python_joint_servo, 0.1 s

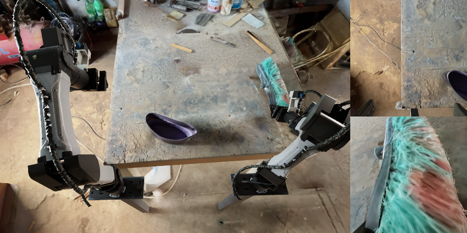R joints -42 102 30 30 -39 -15, 337 -445 27, 85 8 -52, -4 -98 -21, 78. L joints 12 78 98 -84 6 10, 277 319 298, 44 -2 -90, 0 -100 2, 93. Camera -160 45 839, 50 0 -87, -3 -100 -1
right.servo_j([-0.742, 1.778, 0.525, 0.522, -0.686, -0.268])
right.gripper.move(0.078)
left.servo_j([0.207, 1.355, 1.704, -1.468, 0.107, 0.178])
left.gripper.move(0.093)

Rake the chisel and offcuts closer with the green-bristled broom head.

right.servo_j([-0.767, 1.555, 0.556, 0.456, -0.774, -0.204])
right.gripper.move(0.037)
